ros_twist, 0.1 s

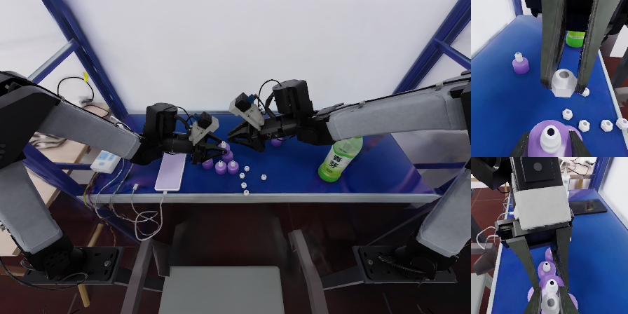R 295 15 144, 12 91 -40, 99 -13 1, 16. L 300 45 92, 13 -94 -33, -99 -14 0, 32. Camera -83 4 550, 60 0 -80, 0 -100 -1

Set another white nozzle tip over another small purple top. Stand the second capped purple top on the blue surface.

right_twist: {linear: {x: 0.043, y: 0.044, z: 0.000}, angular: {x: 0.00, y: 0.00, z: 0.00}}
right_gripper: {position: 0.010}
left_twist: {linear: {x: 0.028, y: -0.023, z: 0.000}, angular: {x: 0.00, y: 0.00, z: 0.00}}
left_gripper: {position: 0.027}
